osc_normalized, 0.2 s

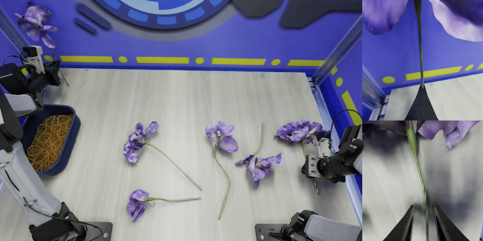R 192 -417 14, 16 -2 -99, -19 -98 -1, 38. L 576 488 109, 96 -23 -16, -22 -97 6, 0. Camera -11 5 702, 50 1 -87, 1 -100 0

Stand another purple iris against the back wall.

[0.003, -0.006, 0.001, 0.001, -0.005, 0.000, 1.00, -0.003, 0.001, 0.000, 0.000, 0.000, 0.000, 1.00]
